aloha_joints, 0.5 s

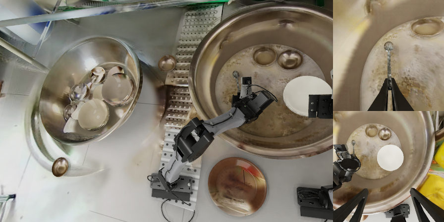R joints 16 77 99 -83 9 14, 279 -254 309, 47 -1 -88, -1 -100 0, 92. L joints -49 129 92 -24 -47 -38, 427 5 63, 77 22 -60, 11 -97 -22, 8. Camera 0 8 1059, 30 31 -90, 10 -95 -30
[-0.863, 2.252, 1.605, -0.419, -0.817, -0.659, 0.08, 0.277, 1.352, 1.722, -1.455, 0.149, 0.252, 1.00]

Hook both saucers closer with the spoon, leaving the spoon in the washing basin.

[-0.867, 2.306, 1.572, -0.415, -0.851, -0.673, 0.00, 0.277, 1.352, 1.722, -1.455, 0.149, 0.252, 1.00]
